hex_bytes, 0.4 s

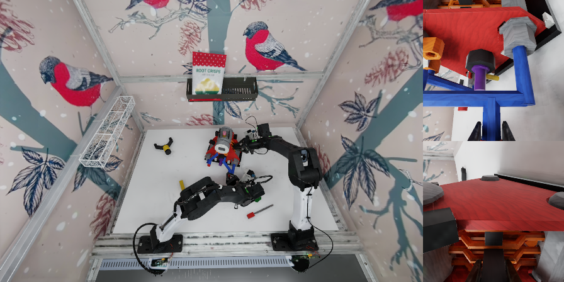R 132 777 600, -85 49 21, 48 87 -11, 20. L 81 823 439, -32 31 89, 47 87 -14, 17. Camera 897, -2 77 64, 100 2 0

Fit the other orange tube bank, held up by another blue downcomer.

7F48057F97F9802804C778468078628047FE80DFA5
